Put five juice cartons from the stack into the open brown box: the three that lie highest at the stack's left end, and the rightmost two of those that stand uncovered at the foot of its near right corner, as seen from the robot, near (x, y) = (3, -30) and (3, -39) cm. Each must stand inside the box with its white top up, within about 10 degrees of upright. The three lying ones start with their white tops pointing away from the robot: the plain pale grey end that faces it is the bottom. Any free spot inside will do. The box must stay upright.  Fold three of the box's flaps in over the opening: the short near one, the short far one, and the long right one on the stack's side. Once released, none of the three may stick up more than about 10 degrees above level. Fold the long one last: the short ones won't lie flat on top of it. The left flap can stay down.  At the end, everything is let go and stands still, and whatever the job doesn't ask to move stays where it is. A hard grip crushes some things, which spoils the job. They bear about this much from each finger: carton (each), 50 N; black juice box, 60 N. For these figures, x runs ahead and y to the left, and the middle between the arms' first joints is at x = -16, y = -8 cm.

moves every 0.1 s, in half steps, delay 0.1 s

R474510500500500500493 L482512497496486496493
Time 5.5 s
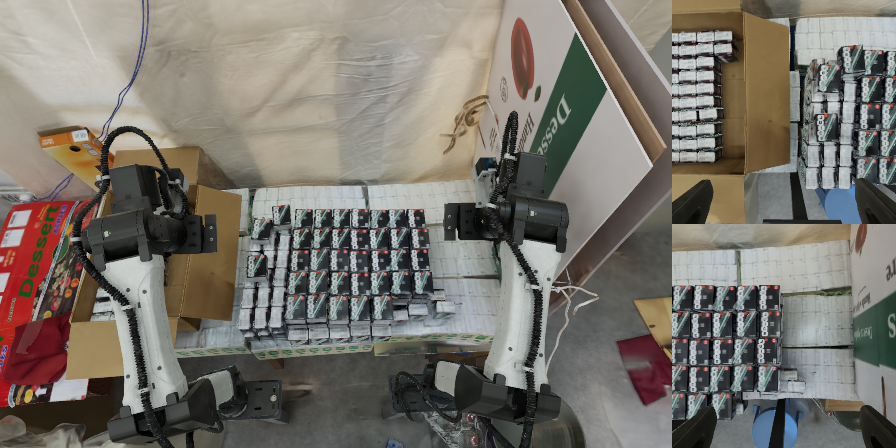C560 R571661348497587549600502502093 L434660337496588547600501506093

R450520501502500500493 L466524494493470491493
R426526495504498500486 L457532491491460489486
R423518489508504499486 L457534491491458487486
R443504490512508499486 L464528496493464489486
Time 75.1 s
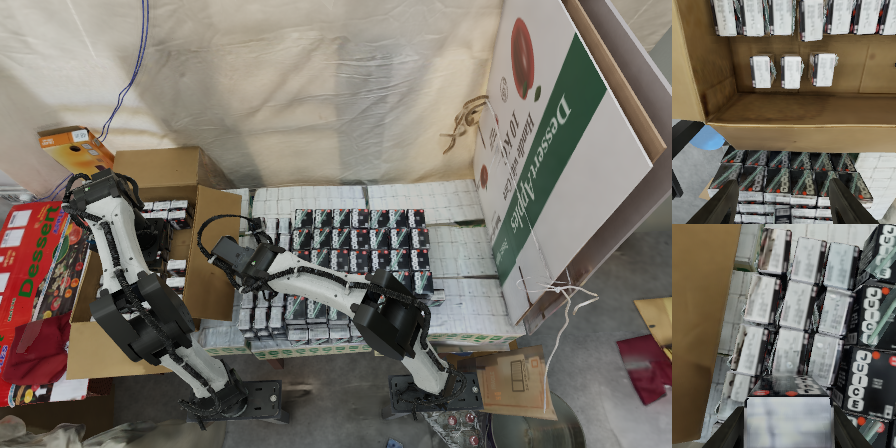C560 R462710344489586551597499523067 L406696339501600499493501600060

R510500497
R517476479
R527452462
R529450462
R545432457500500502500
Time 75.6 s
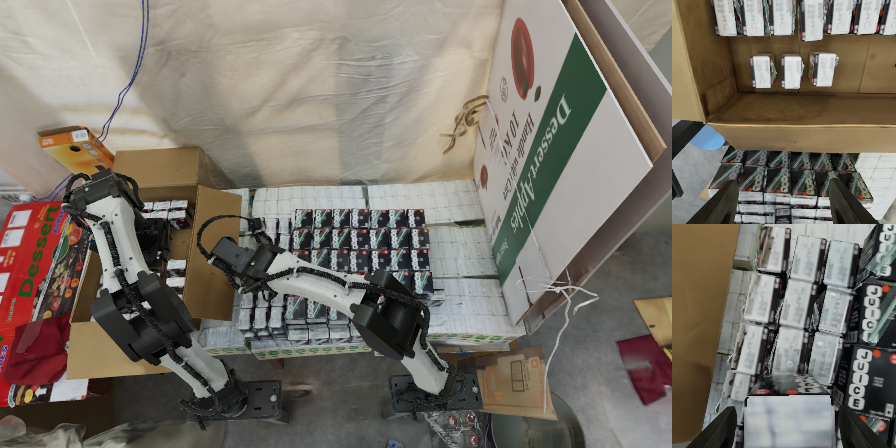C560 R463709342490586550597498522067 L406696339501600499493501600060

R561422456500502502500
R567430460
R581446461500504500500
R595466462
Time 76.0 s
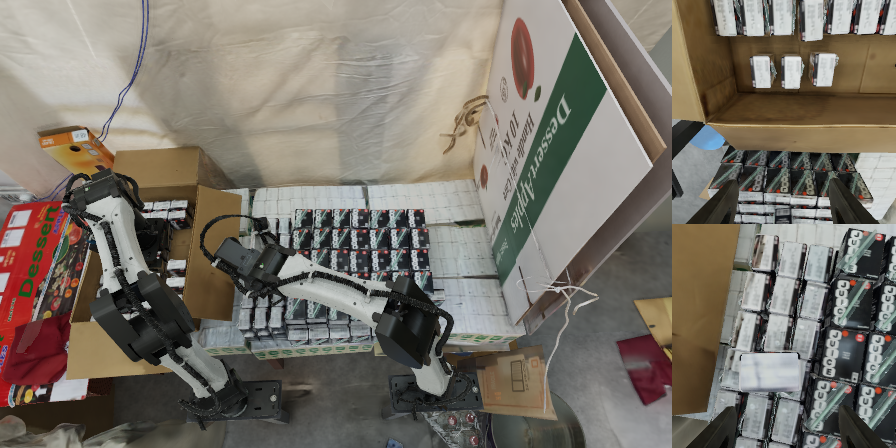C560 R471699338489585551598500521067 L406696339501600499493501600060

R599478465498504496500
R598478471
R600482473500506502500
R606488473500506502500 L500500502
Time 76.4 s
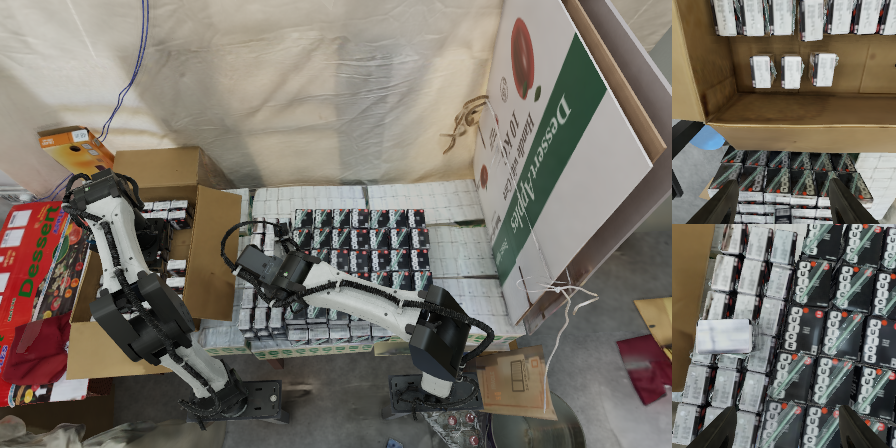C560 R485698332492586550598498520067 L406696339501600499493501600060

R577488485500506502500
R571490487502506504500 L514502503
R579500483 L528502502500498500500
R600508475500506502500 L542504503
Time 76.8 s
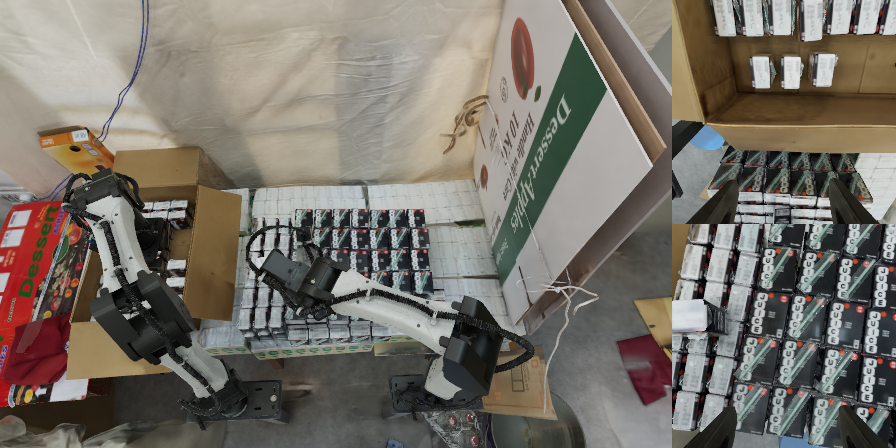C560 R494698330493586550598497518067 L406696340501600499494501600060

R575496485502504504500 L536504498
R567494484502504506500 L540500495500494500500
R575504481 L545494493502492502500
R594514474500504502500 L557494492502492502500
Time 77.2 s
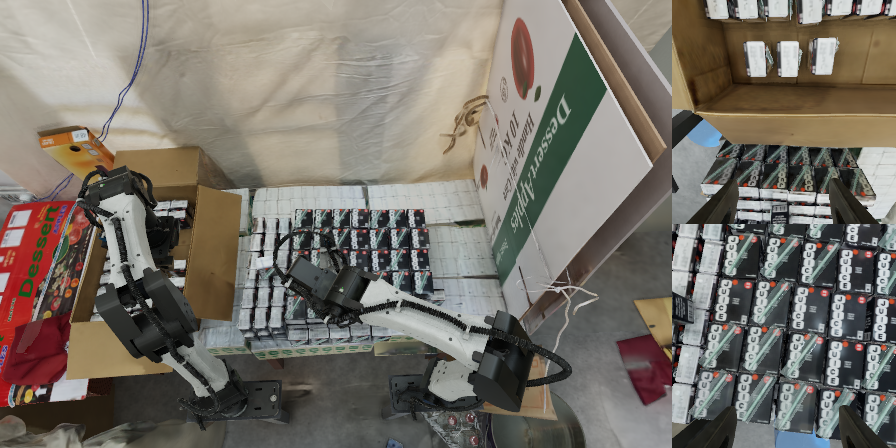C560 R507699327494586551599498514067 L413699342503600497493503600060

R574506479 L545490489504492502500
R570504479 L543488489504490502500
R578512475498498500500 L545490489504490502500
R594520470498500498500 L555494490504490502500
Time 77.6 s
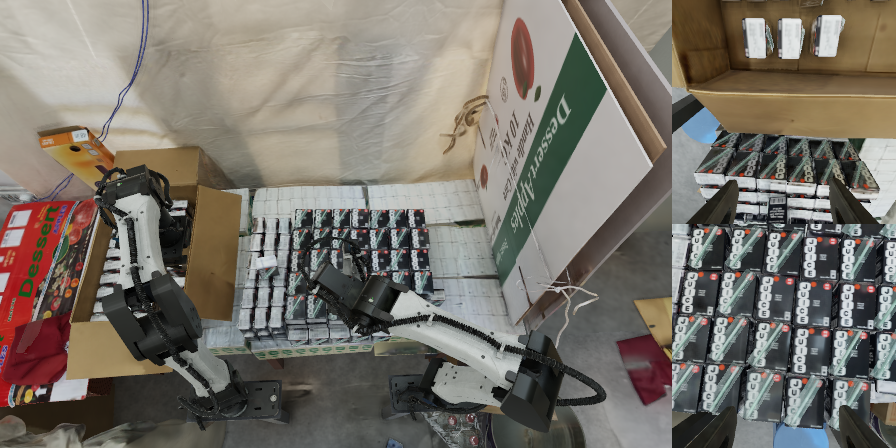C560 R517699326494585553599500511067 L419699342502600497491503600060

R572514473 L543492489504492502500
R572518469494496498500 L541492489504490502500
R579524465492496495500 L543492491504490502500
R595530460492498495500 L555494490502492502500
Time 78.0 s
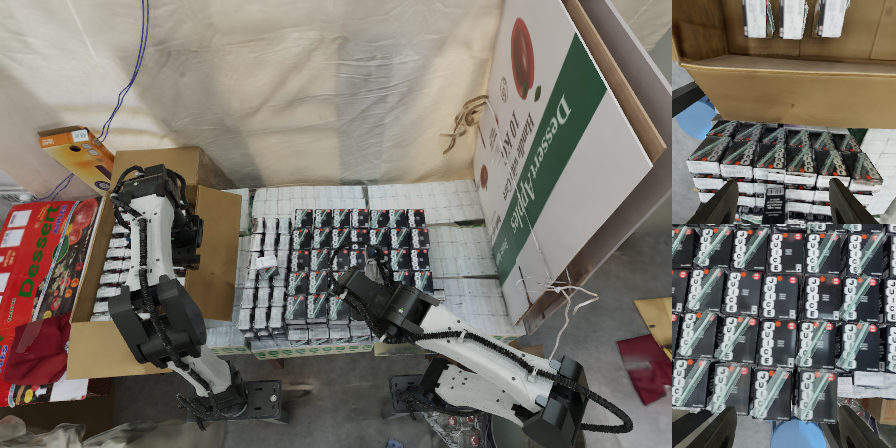C560 R529699323495584555600501507067 L427699343502600497489503599060

R599528455492496495500 L561494490502492502500
R595528454492496495500 L559494488504490502500
R587532454490494495500 L555494486504488500500
R585538458488492495500 L555494486504486500500
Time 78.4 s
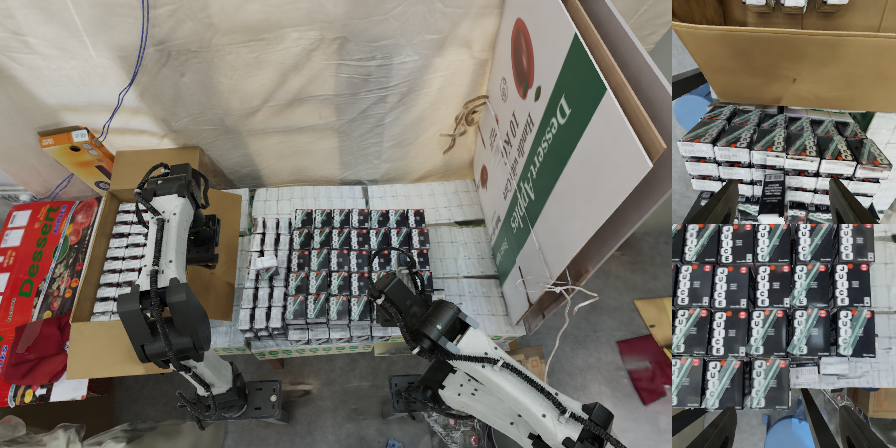C560 R543700320497583556600502502067 L435700343501600497488503599060

R583544459486490495500 L559494488504486500500
R567542462486488495500 L553496488502488500500
R544560471488480497493 L555496488502488500500
R529580482486476499493 L555496488502488500500
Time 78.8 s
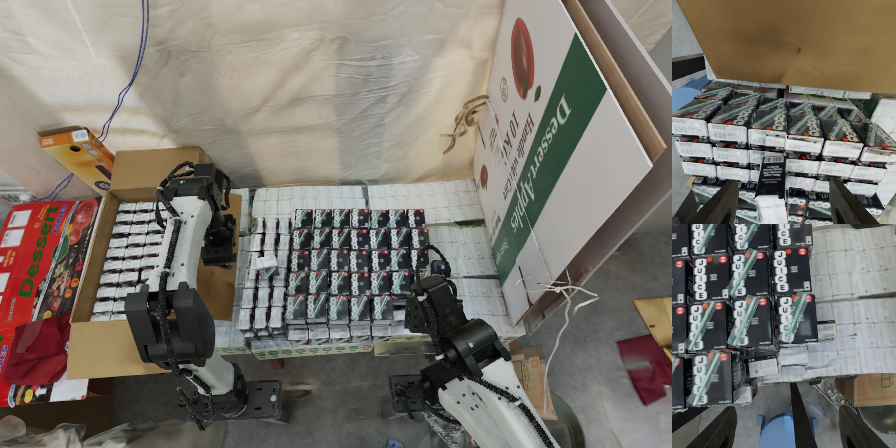C560 R559706316504585552600499494063 L445700344501600498485503599060

R519580491490478503495 L551498485502488500500
R498574506498476506500 L553498486502488500500
R479566517505474508500 L549498485502488500500
R475564520507478509500 L547498485502488500500
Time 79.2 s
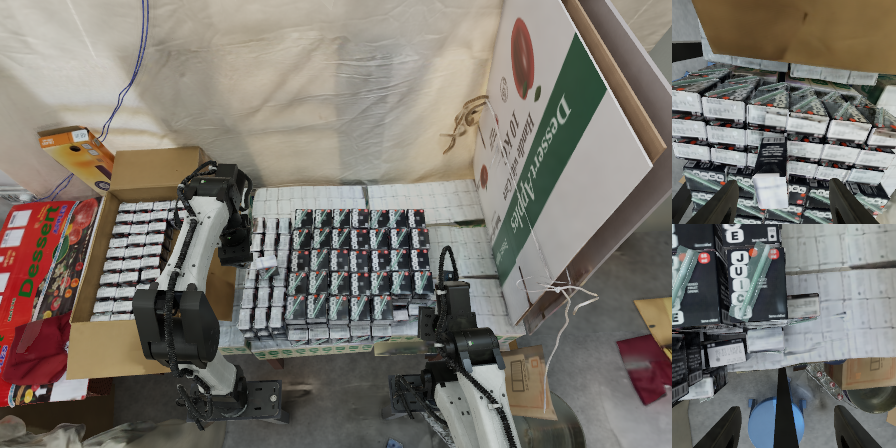C560 R563717315505589545600496497061 L453700344501600498483502598060

R479546521509484509500 L533498486500490500500
R481536519511488509500 L525498486500490500500
R483534517509490509500 L519498485500492500500
R483536511507492509500 L521498485500494500500
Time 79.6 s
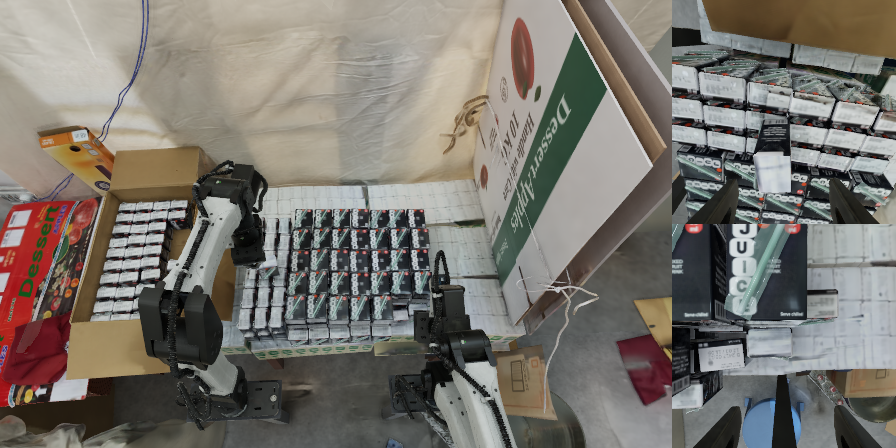C560 R563725316503589545600496500061 L458700344501600499479501598060

R483532509507492509500 L519500487
R484528507507492509500 L515500487
R482526507505492508500 L513500487498494502500
R482524507505492508500 L513500487
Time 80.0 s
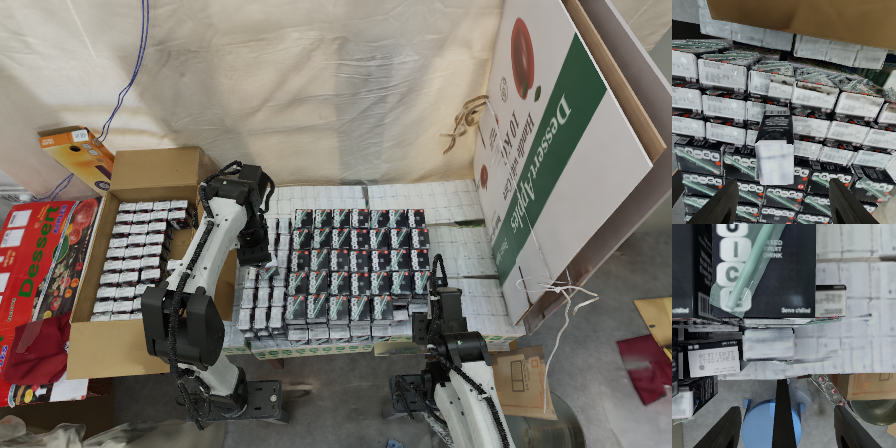C560 R563728316503589545600496500061 L460700344501600499478501598060

R482524507505492508500 L513500487
R484526505505494508500 L511500489
R484520503505494508500 L505500490
R484514503505494508500 L503500490
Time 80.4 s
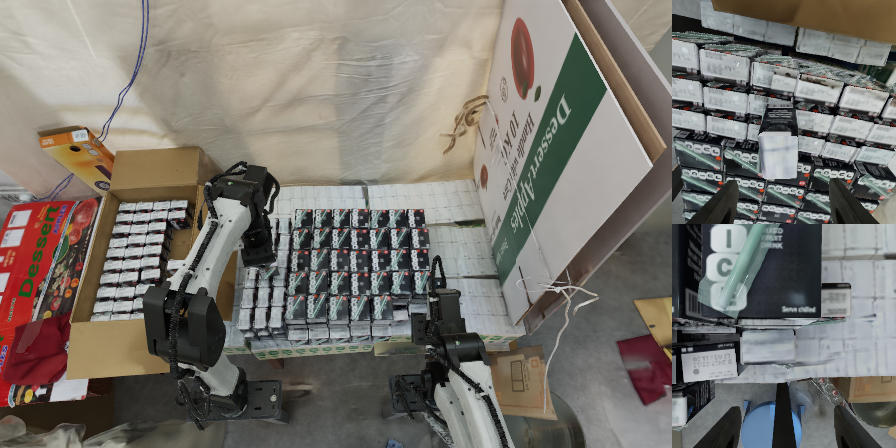C560 R563730316503589546600497500061 L462700344501600499477501597060

R484510505505494508500 L501500490
R484510505505492508500 L501500490
R484510503505492508500 L501500490
R484510501503494508500 L501500490
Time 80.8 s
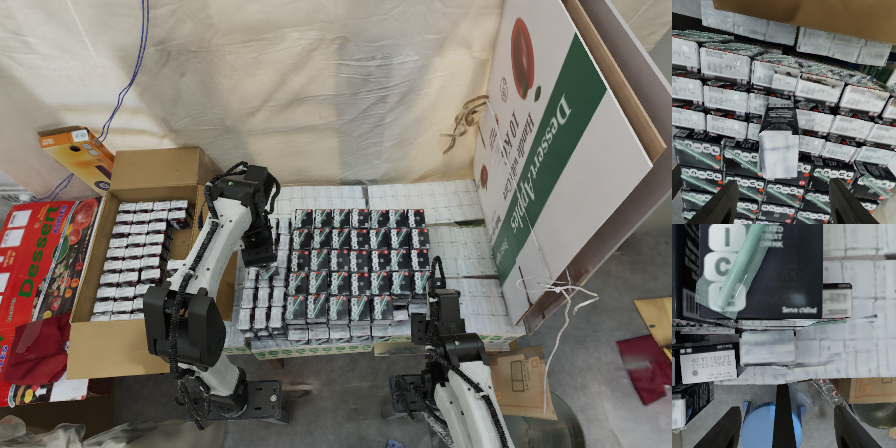C560 R562731317502589546600497500061 L462700344501600499477501597060

R486508501503494508500 L499500490
R488502503504496506500 L497500492
R492500503504496504500 L497500492
R496498502 L497500492
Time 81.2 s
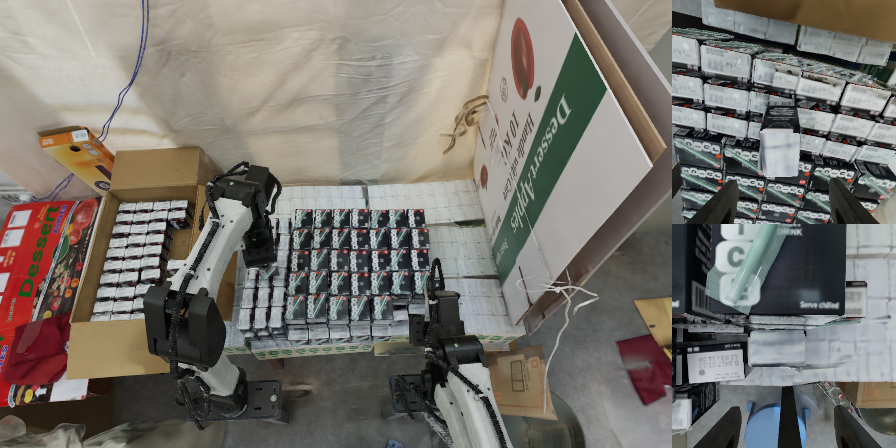C560 R561732317499588547600500502061 L463700344501600499477501597060

L497500492
L497500492
L497500492
L497500492
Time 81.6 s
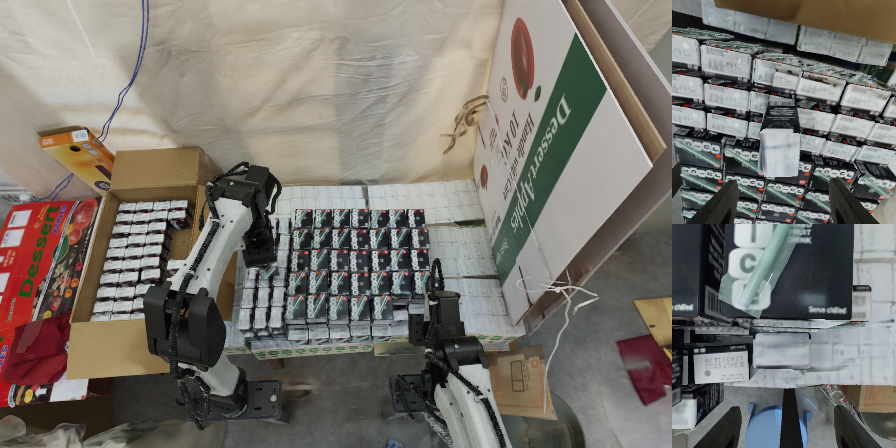C560 R560731317498588548600501503061 L463700344501600499476501597060

L496500494
L496500496
hold
hold
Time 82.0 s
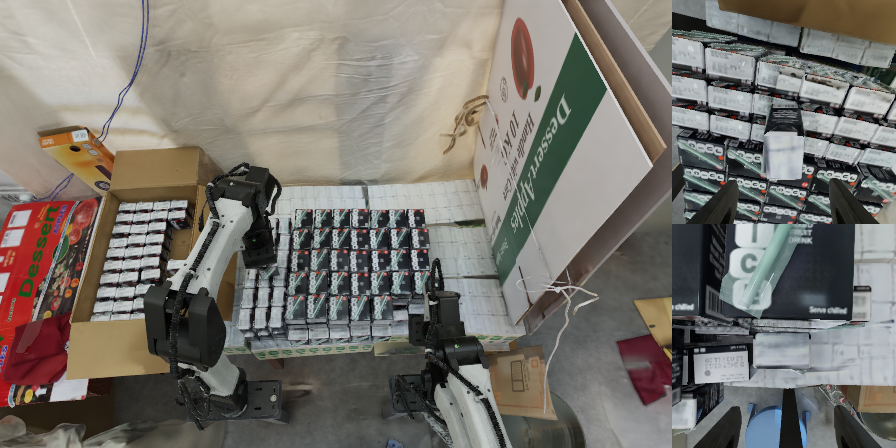C560 R560731317498588548600501503061 L462701343500600498476502597060

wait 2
R505510508
R511520519
R513526521
R509524523
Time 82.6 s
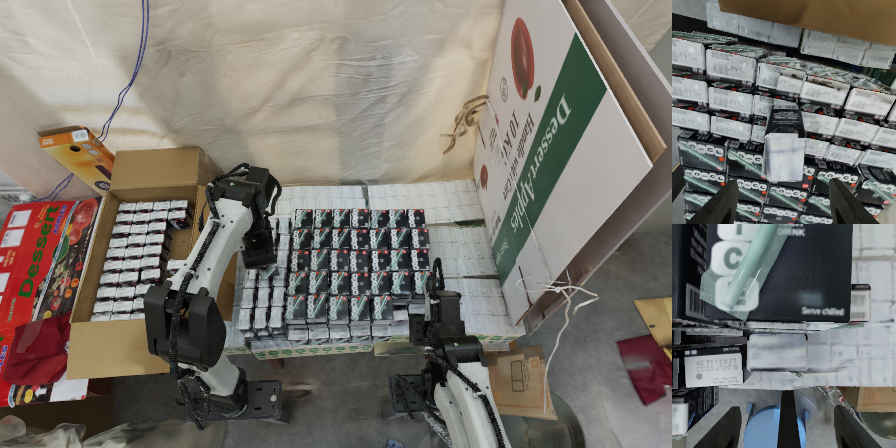C560 R562735317499589545600500502061 L462701343500600498476502597060

R500514526506496500500
R498512530506498500500
R496514526
R497518522
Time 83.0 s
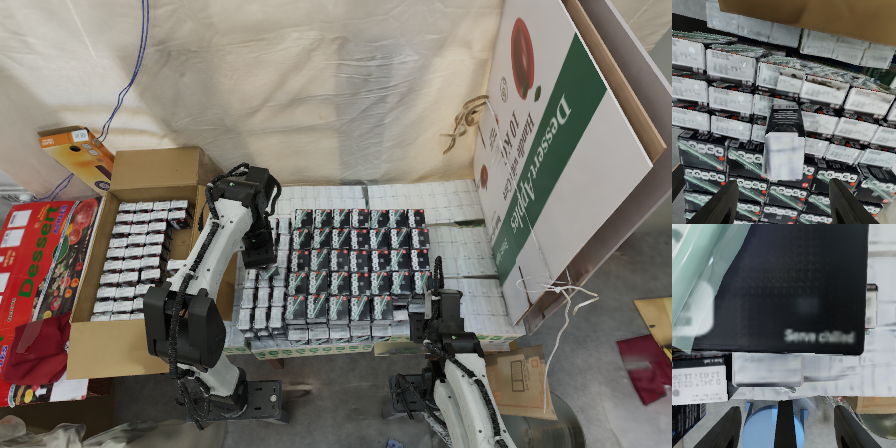C560 R562738319499589545600500503061 L462701343500600498476502597060

R499512518506500500500
R501506514506500500500
R497502510506500502500
R492502503
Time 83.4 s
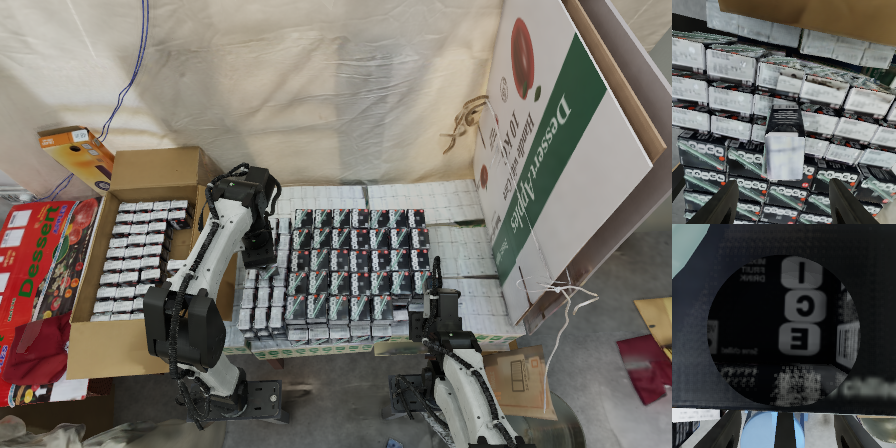C560 R562740321499589546600500503061 L462701343500600498476502597060

R486502503
R482500503
R486498505 L502500502
R491496507502506500500 L502500504
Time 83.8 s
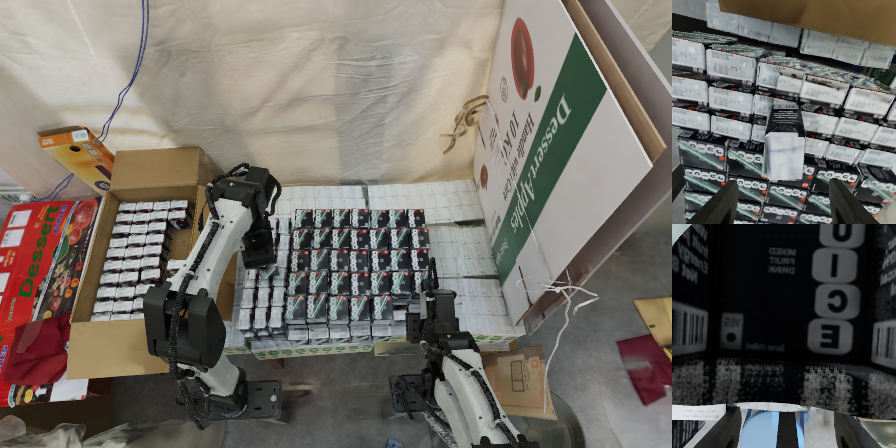C560 R559741320496589546600501507061 L462701343500600498476502597060

R499494518508508501500 L499518508500502498500
R500492528512508501500 L497534510500504498500
R500492530514508501500 L499540512
R500494530514506501500 L501538518504506498500
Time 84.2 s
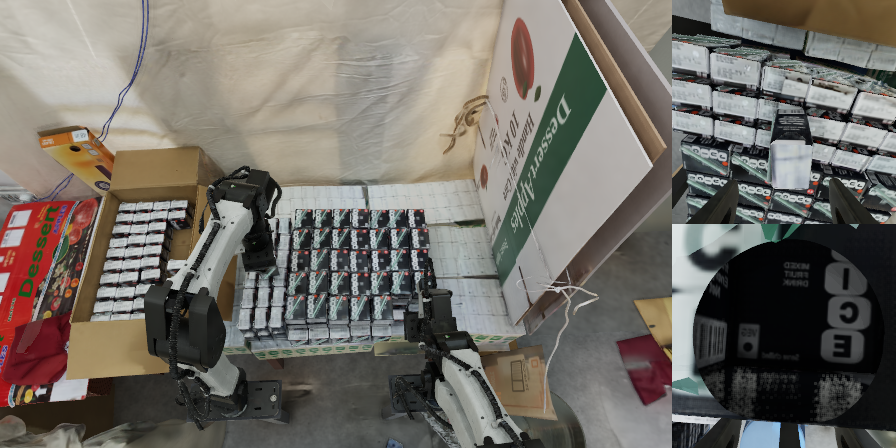C560 R559740322497587549600500506061 L462704341500600495478505597060

R500494528514506501500 L503534522508504499500
R500494526514506501500 L503532520508502499500
R498494524512504503500 L503526520508502499500
R499496522514504503500 L503520522508502497500
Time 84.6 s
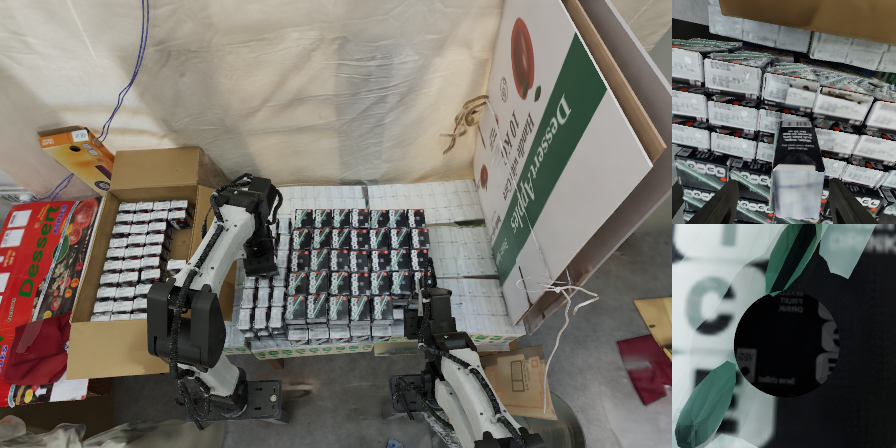C560 R559740324497585553600500505061 L462709341500600495479505598060

R499498520514504503500 L501518520508502497500
R499500518514504503500 L501520516508502499500
R499498518514504503500 L501518514508500499500
R499494516510504503500 L501512516508500499500
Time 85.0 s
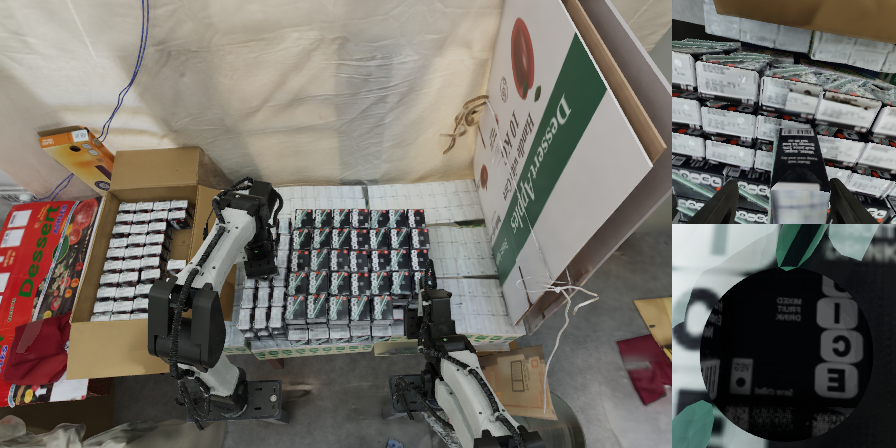C560 R559741325498583556600500505061 L462712340499600494479506598060

R499494514508504503500 L503504520510500497500
R499492512506504502500 L503500520510500497500
R499492512506504502500 L503498518508500499500
R499492512506504502500 L503500518508500499500
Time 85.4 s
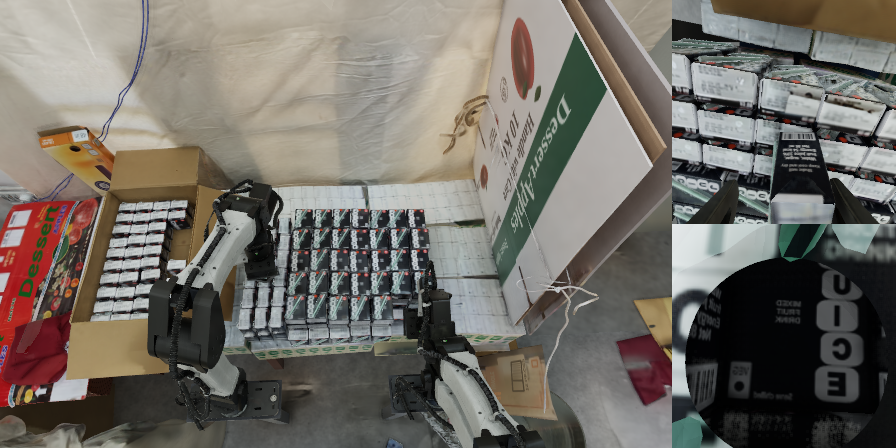C560 R559741325498582557600500505061 L462712340500600495479505598060

R497492510506504502500 L501500518508500499500
R497494508 L501500516506500498500
R498496506 L501500512
R500498504 L500500506
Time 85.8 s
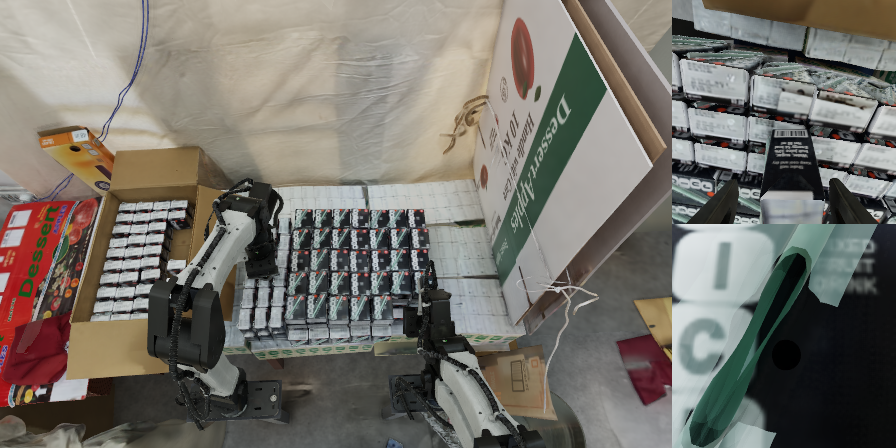C560 R559740326498581559600500503061 L462712342500600498479502598060

L500500504
hold
hold
hold
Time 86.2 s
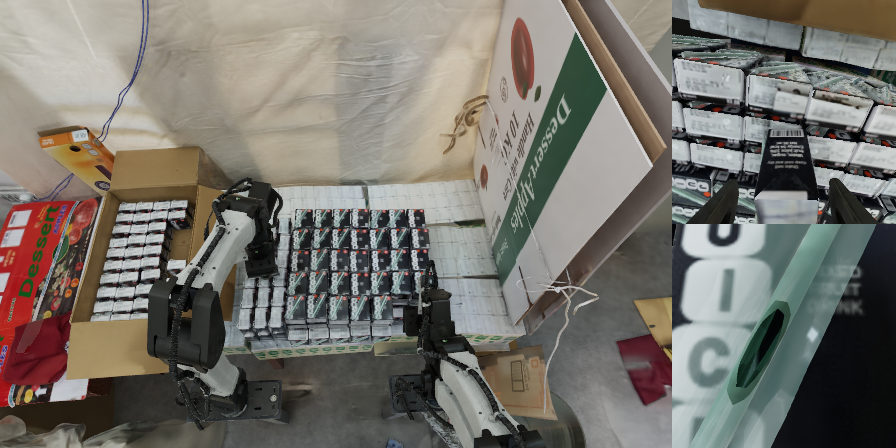C560 R559740327498580560600501503061 L462712342500600498479502598060

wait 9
R500502498498500500493 L500498500500500500493
R500502498498500500493 L500498500500500500493
R500500498500500500486 L500500500500500500486
R500500500500498500486 L500498500500500500486
R500500500500500500491 L500500500500500500486
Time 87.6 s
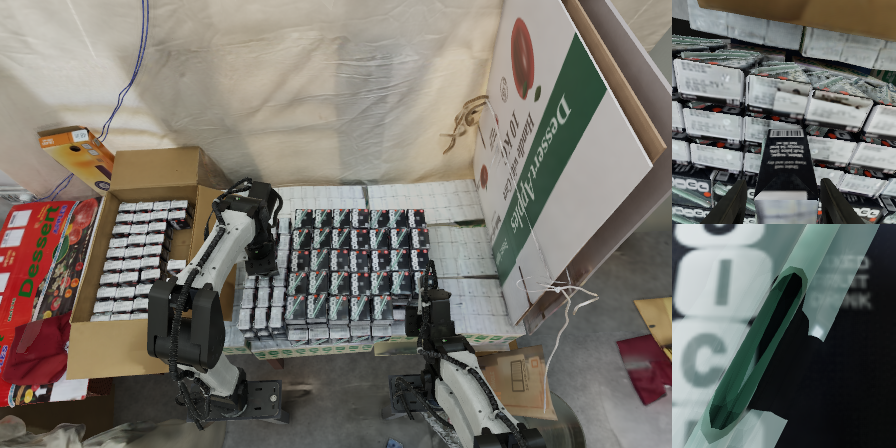C560 R559740327498581559600501503047 L462712342500600498479502598040

R500500498500500500494 L500500500500500500486
R500498500500500500494 L500500500500500500489
R500500500500500500494 L500500500500500500494
R500502498498500500504 L500500500500500500494
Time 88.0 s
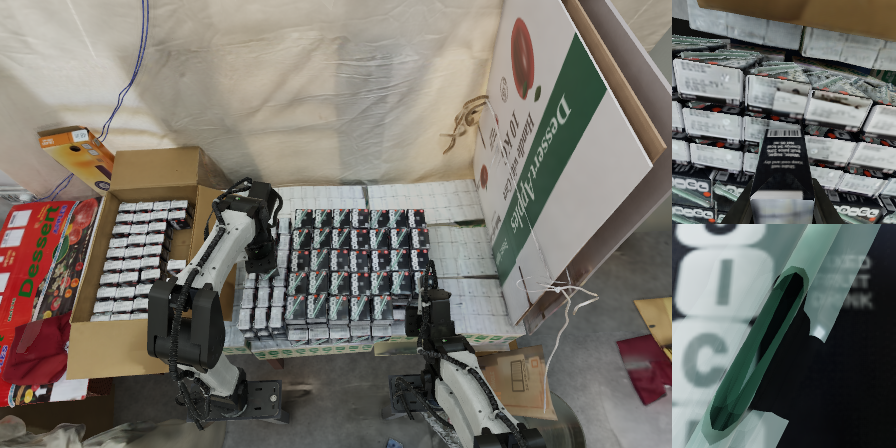C560 R559740327498581559600501503047 L462712342500600499479502598032

L500500500500500500495
L500500500500500500505
R500502494498500500500 L498488494
R503504486494500500500 L495474486
R503506478488500499500 L489456485
R504508470482500499500 L485436485
R503508462476498498500 L468436498
